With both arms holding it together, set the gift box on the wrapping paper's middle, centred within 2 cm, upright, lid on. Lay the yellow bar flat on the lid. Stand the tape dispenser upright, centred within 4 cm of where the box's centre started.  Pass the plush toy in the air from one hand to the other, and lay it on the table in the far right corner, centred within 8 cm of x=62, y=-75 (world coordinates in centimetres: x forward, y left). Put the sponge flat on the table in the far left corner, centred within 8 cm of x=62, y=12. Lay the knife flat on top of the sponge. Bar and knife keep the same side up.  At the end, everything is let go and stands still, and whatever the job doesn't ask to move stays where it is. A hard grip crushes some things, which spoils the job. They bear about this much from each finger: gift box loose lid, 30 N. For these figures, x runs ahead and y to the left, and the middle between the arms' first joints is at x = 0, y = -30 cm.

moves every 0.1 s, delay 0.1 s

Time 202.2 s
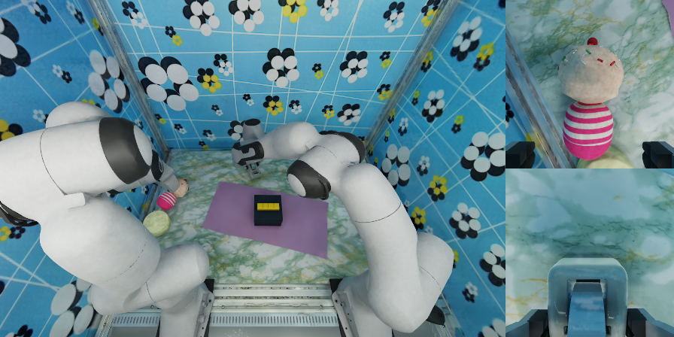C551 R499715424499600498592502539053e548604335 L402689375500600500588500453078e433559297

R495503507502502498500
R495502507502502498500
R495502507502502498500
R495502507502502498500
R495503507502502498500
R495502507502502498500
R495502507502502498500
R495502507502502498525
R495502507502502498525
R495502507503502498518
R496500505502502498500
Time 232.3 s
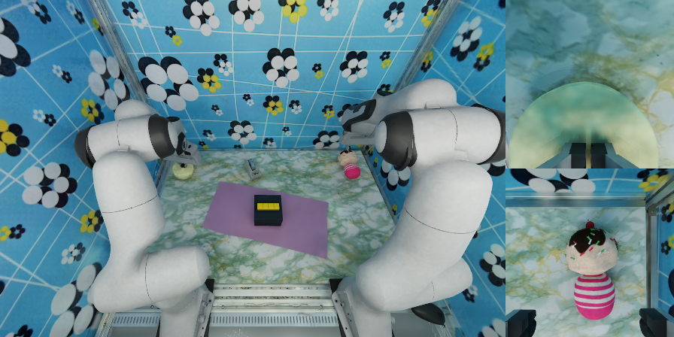C551 R626681423501600500600499500078e592572324 L408713425495599490598503481004e426588339

L516480527501498496500
L515469513501499495500
L515460503501499495500
L519454490501500495540
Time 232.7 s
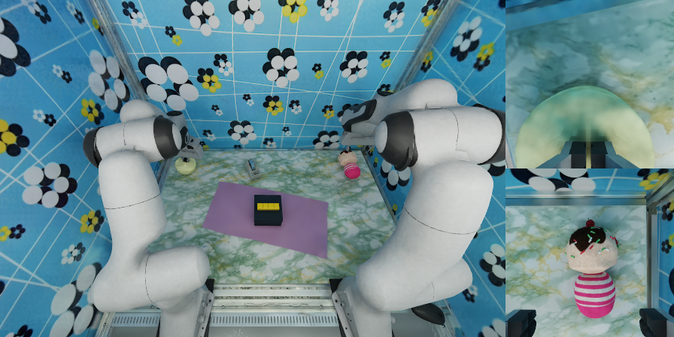C551 R626681422500600500600500500078e593571324 L410710432495599491598504482004e427590341

L523450479502501495540
L527449469503502495538
L529450461503503495517
L529451457503503495506
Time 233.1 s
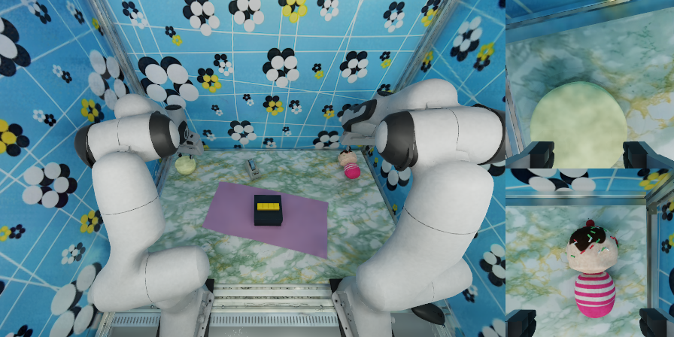C551 R626681422500600500600500500078e593571324 L413701430495600492598503481053e428584336

L529452457504504495500
L528453457505504495500
L527455459505504495500
L522465467504504495500
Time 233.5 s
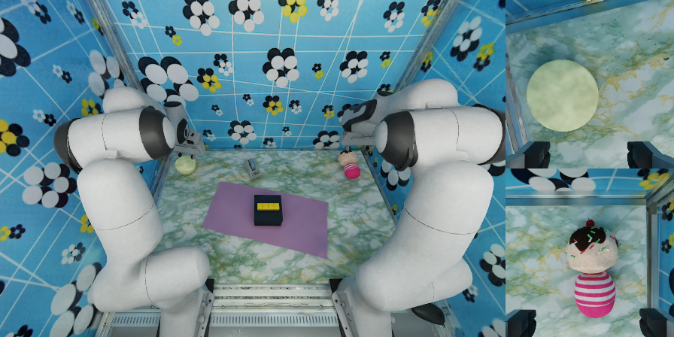C551 R626681422500600500600500500078e593571324 L418690420496600494598503479056e431574326

L520468470504504495500
L518472474504504495500
L517474476504504495500
L517475478504503495500
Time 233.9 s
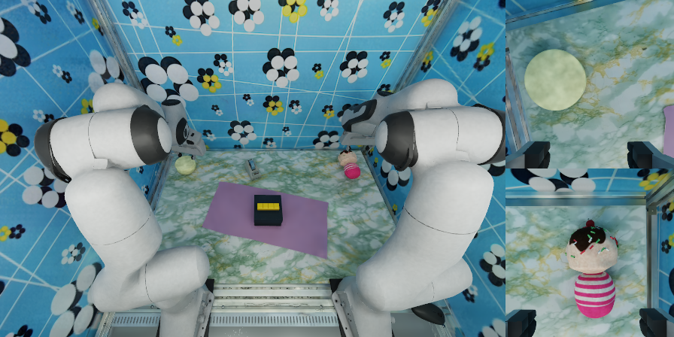C551 R626681422500600500600500500078e593571324 L421684414496600496597503478056e434567317

L516477480503503496500
L514479483503503496500
L514480485503503496500
L513482485503503496500
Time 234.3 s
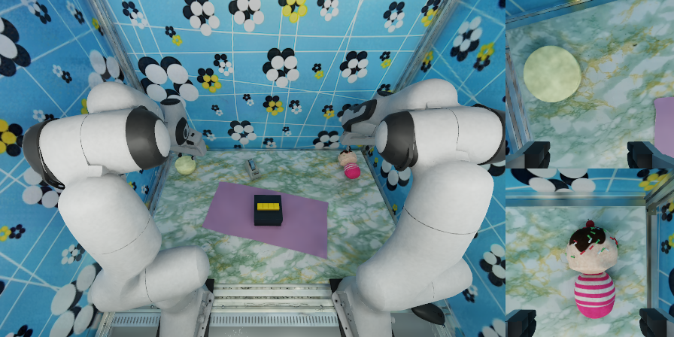C551 R626681423500600500600500500078e593571324 L423680410496600497597503477056e435564312

L513482486503503496500
L513482486503503496500
L513483487503503495500
L512485489503503495500
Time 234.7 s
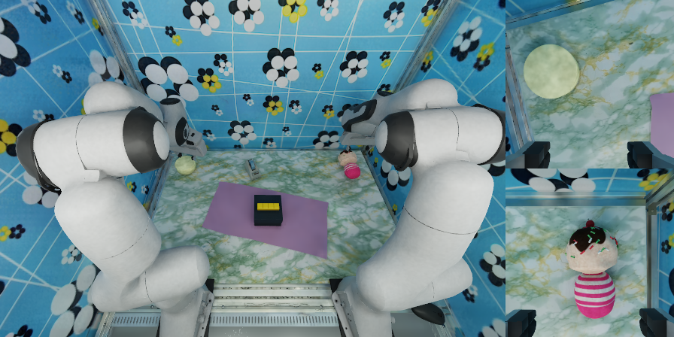C551 R626681422500600500600500500078e593571324 L424678408496600498597503476056e436563310

L511487490502502496500
L510489492502502496500
L510489493502502496500
L510489493502502496500
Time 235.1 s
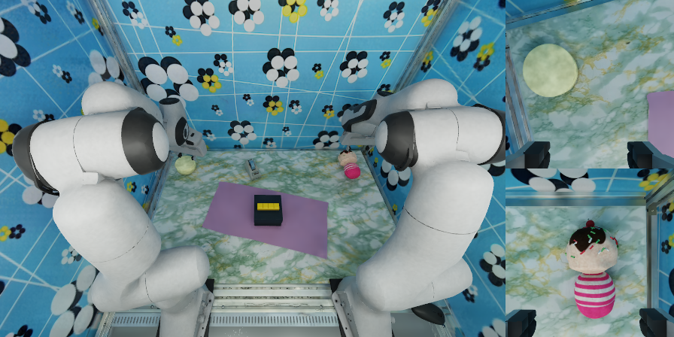C551 R626681423500600500600500500078e593571324 L424677407497600498597503476056e436562308

L510489493502502496500
L510489493502502496500
L510489493502502496500
L508490493502502497500
L505492495
L502496497
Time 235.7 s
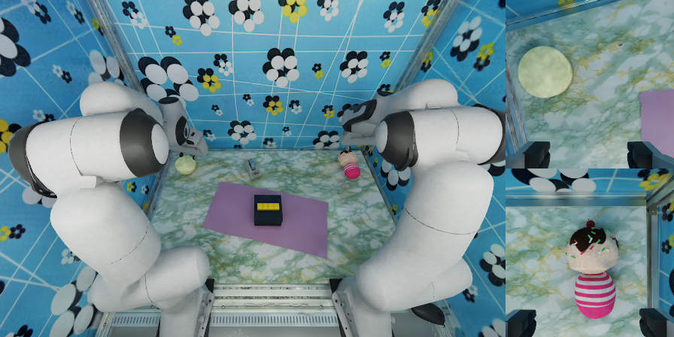C551 R625681423500600500600500500078e593571324 L427675406499600499597500474056e437562306

hold
hold
hold
hold
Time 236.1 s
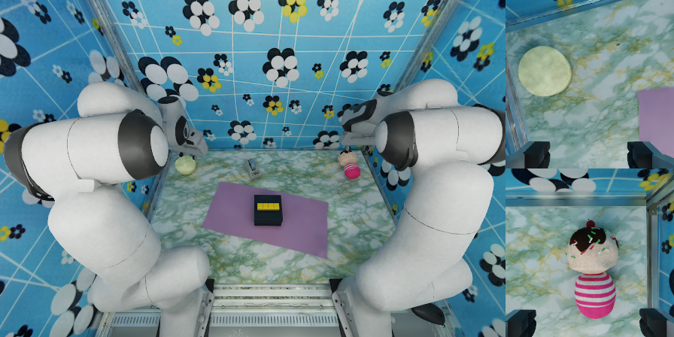C551 R625681423500600500600500500078e593571324 L427674405500600500597500474056e437561305

hold
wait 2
L503501501e500500501
L511502500500502500500e502500501
L524503500500504500500e506500501
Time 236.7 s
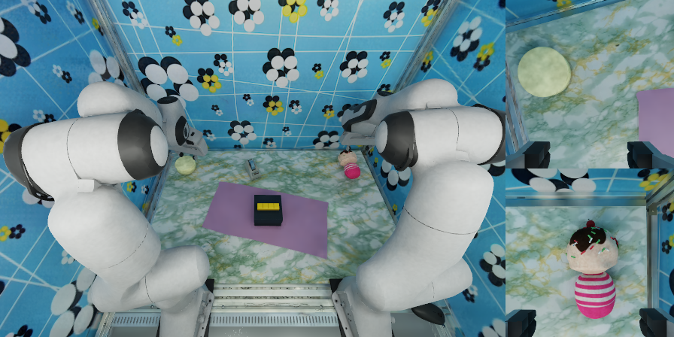C551 R625681423500600500600500500078e593571324 L427674405500600500596500474056e437561305

L540504498500507500500e510500500
L557505495500509500500e514499499
L572505491500512501500e518498497
L583505485500513501500e520498494
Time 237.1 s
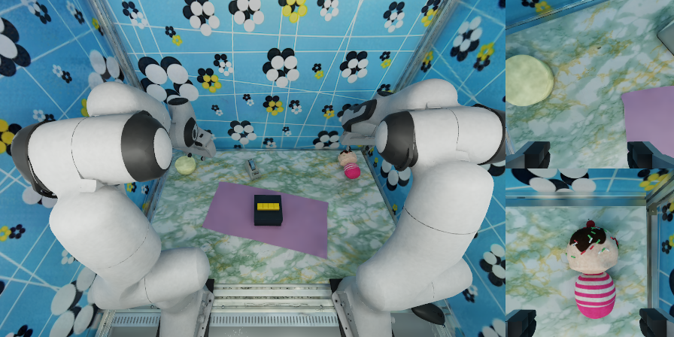C551 R625681423500600500600500500078e593571324 L439676405501600500594499466056e440561305

L592505477500514501500e522497491
L598505468500515501500e524496487
L603504457501517501500e524496483
L606504446501519501500e524495479
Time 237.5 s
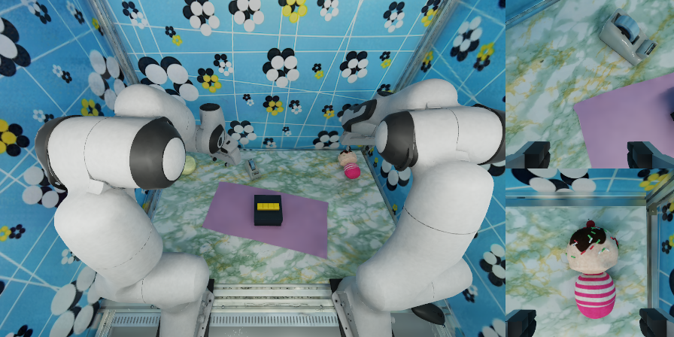C551 R625681423500600500600500500078e593571324 L468679399501600499586499449056e446561304

L606503435501520501500e522495476
L603503423501521501500e520494473
L597504413501521501500e518495471
L590504404501522501500e515495469
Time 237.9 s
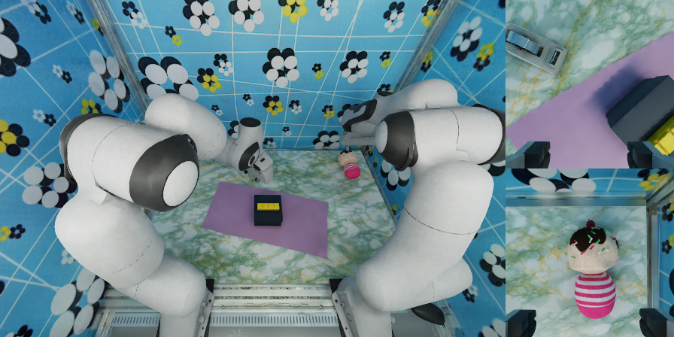C551 R625681423500600500600500500078e593571324 L503681380501600499571499429056e454560299

L581504395501522501500e512495468
L572504389502523501500e508495468
L561504383502523500500e504495468
L548504380502523500500e501495468
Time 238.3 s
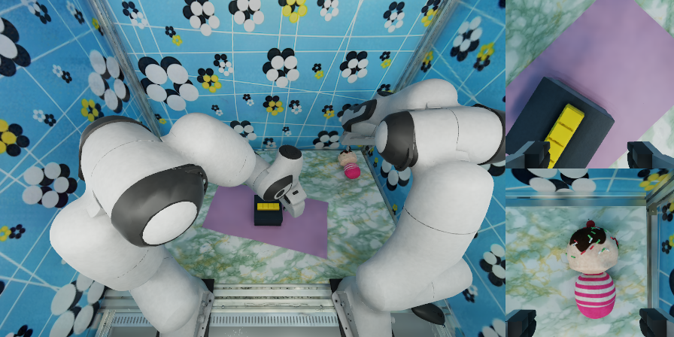C551 R625681423500600500600500500078e593571324 L530684347500600499549499413056e460559291

L536504378501523500500e497495469
L524504379501523500500e494495471
L512503382501523500500e491496473
L502503387501522499500e489496475
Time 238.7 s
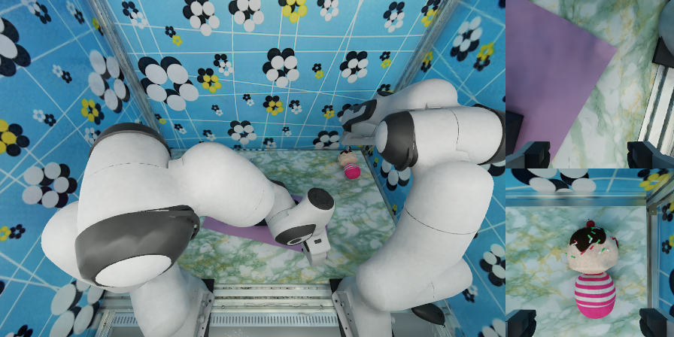C551 R625681423500600500600500500078e593571324 L543687310499600499523499403056e461558283

L493502393501521499500e486496478
L485501400501519499500e485496481
L479501409501517499500e484496485
L476500419501516499500e483497488
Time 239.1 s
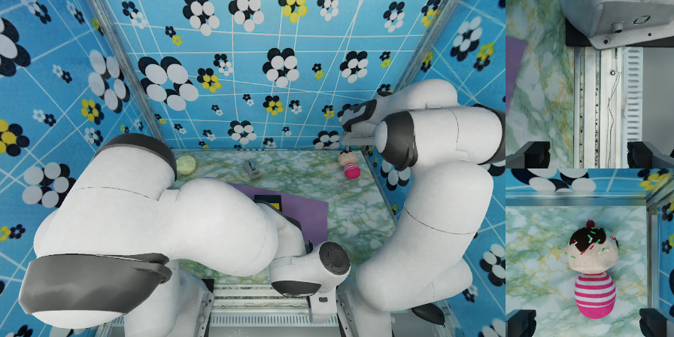C551 R625681423500600500600500500078e593571324 L542690276499600499499499400056e460558276

L474500430501514499500e484497491
L473499440501513499500e485497493
L475498451500511499500e485497496
L478498462500508499500e487498498
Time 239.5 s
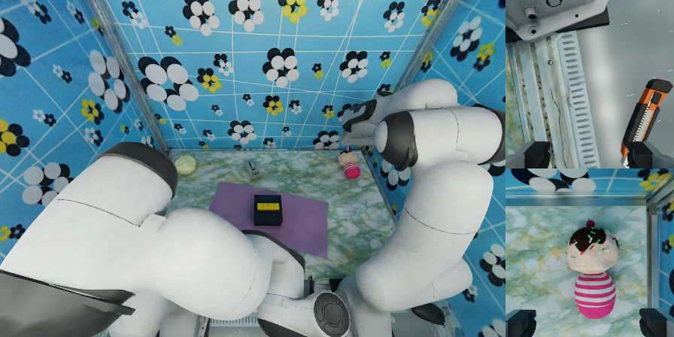C551 R625681423500600500600500500078e593571324 L535692253499600500481499402056e458557272

L482497472500505499500e488498500
L488496482e490498501
L493495491e491498502
L496495496
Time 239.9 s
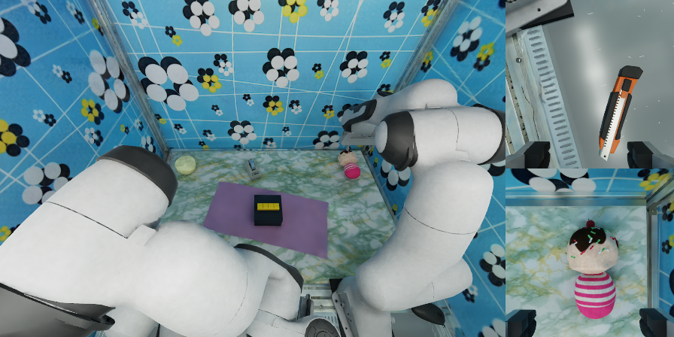C551 R625681423500600500600500500078e593571324 L530692245499600500473499404056e456557270

L498495499
L498495499
L499495499
L499495498
L499495498
L499495498
L499495498
L499495498
L498495498
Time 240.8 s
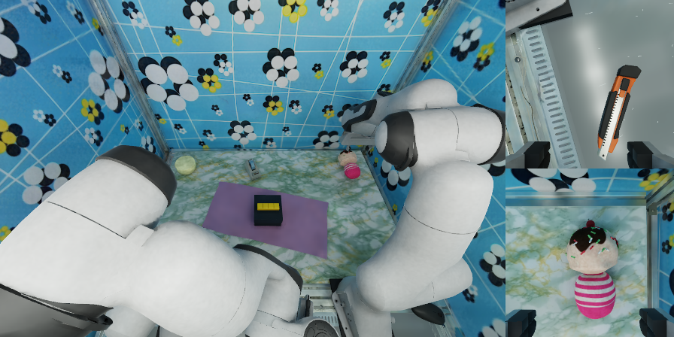C551 R625681423500600500600500500078e593571324 L530692244499600500473499404056e456557270

L498496499
L498498500
L498499501
hold
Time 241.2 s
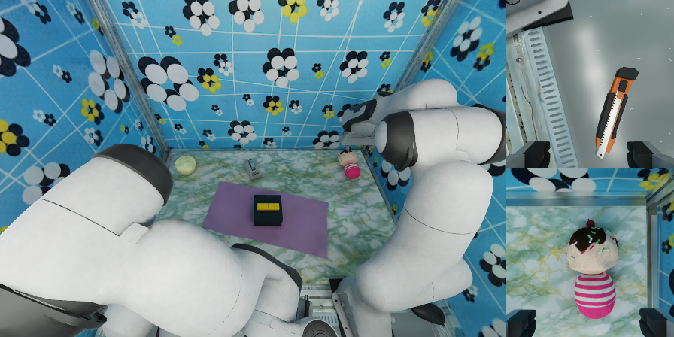C551 R625681423500600500600500500078e593571324 L530691244500600499475499403056e455557271

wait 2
L498508494501506500500
L497516488501512500500
L496526481501519500500
L496537476501525500500
